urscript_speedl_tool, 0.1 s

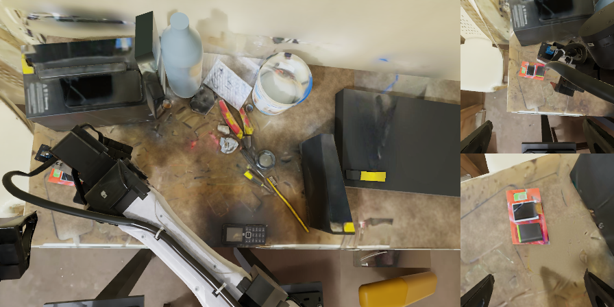R -205 611 44, -45 88 13, 31 2 95, 92. L -266 399 -41, -2 88 47, 100 1 0, 92. Camera 701, 14 98 14, 99 -14 0

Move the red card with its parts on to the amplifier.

speedl(in_tool([0.034, -0.019, 0.106, 0.11, -0.02, -0.15]), a=5) # right
rq_move(0) # right
speedl(in_tool([0.000, 0.000, 0.000, 0.00, 0.00, 0.00]), a=5) # left
rq_move(0) # left
